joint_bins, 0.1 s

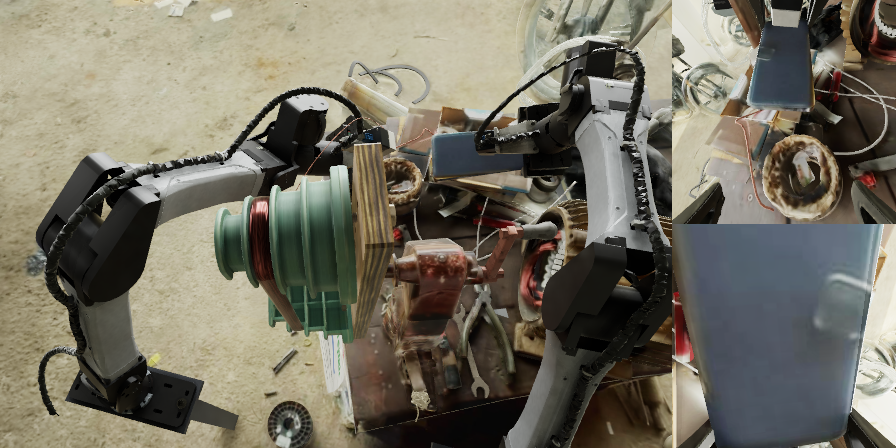R joints 3 131 131 -66 -5 -104, 536 -260 159, 40 10 -91, 87 28 41, 75. L joints -26 113 75 8 31 37, 450 -16 153, 45 -79 -43, -89 -33 -32, 93. Camera -10 -48 790, 45 11 -89, 24 -97 0

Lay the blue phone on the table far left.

129 127 128 127 128 128 95 127 129 130 128 127 128 255
